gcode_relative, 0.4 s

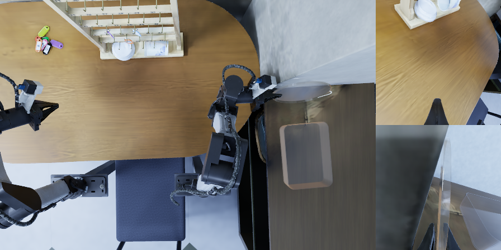R 327 -473 127, 3 -100 -7, -95 -5 31, 13. L 290 252 150, 30 -67 -68, -58 -69 43, 0. Camera 241 -169 1104, -2 -1 -100, -1 -100 1

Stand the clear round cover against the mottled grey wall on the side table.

T1 G91 G1 X-5.2 Y1.4 Z3.3 A0.2 B-0.6 C-0.2 S28.3
